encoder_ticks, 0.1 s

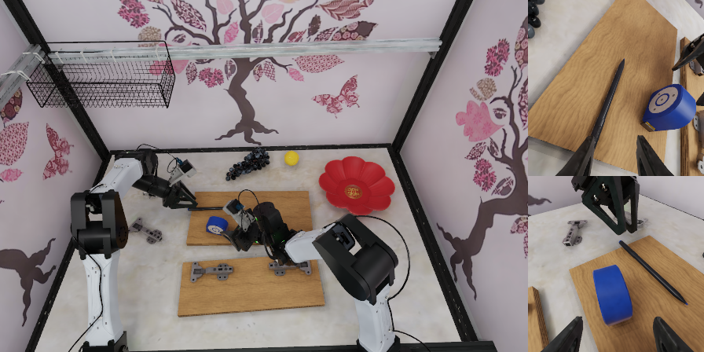R joints 39 113 53 34 -17 -7, 362 54 77, 48 77 -43, 84 -54 -3, 63. L joints 0 140 117 -72 52 63, 458 179 78, -4 -79 -62, -86 -29 42, 37. Camera -115 -47 891, 63 -1 -77, -2 -100 -1
2493,3338,2650,2435,1856,1971,63,2053,3643,3382,1229,2643,2768,37

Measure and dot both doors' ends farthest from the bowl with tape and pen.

2459,3340,2692,2399,1724,1901,62,2062,3647,3362,1256,2697,2947,38
